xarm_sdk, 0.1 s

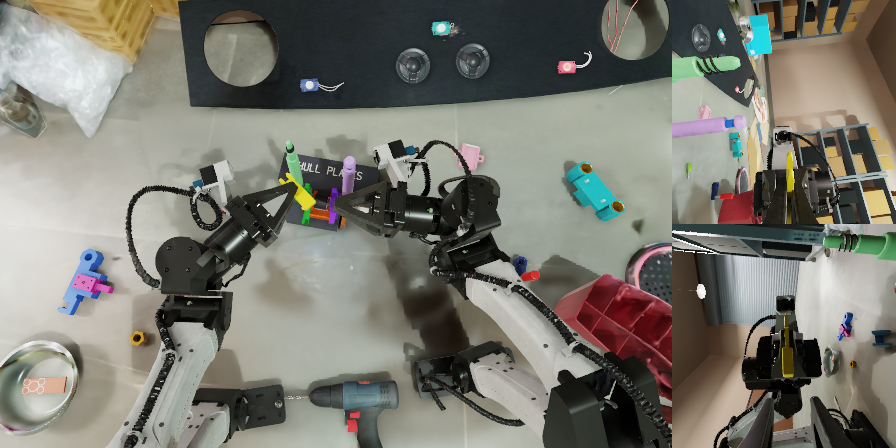R 289 -24 286, 26 96 3, 9 0 -100, 26. L 323 53 292, 57 -82 8, -13 1 99, 4. Camera 87 17 829, 30 -5 -95, -15 -99 0
right.set_servo_cartesian([288.7, -23.6, 286.4, -88.4, -4.7, -15.4])
right.set_gripper_position(238)
left.set_servo_cartesian([323.1, 52.6, 291.6, 85.4, -5.6, 35.4])
left.set_gripper_position(34)

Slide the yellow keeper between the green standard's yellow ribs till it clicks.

right.set_servo_cartesian([294.5, -8.7, 290.3, -88.0, -6.5, -15.9])
right.set_gripper_position(237)
left.set_servo_cartesian([323.3, 52.7, 288.7, 85.9, -5.2, 35.7])
left.set_gripper_position(0)
